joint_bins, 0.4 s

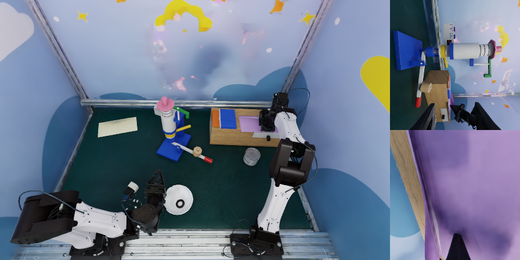R joints -12 118 103 -42 -8 82, 515 -405 155, 56 2 -83, -83 7 -56, 0. L joints -80 83 19 60 -76 -93, 205 73 192, 100 -7 -1, 1 -2 100, 48. Camera -131 -47 880, 63 -2 -77, -1 -100 2

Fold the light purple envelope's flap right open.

130 145 156 103 135 129 0 128 128 128 128 128 128 131
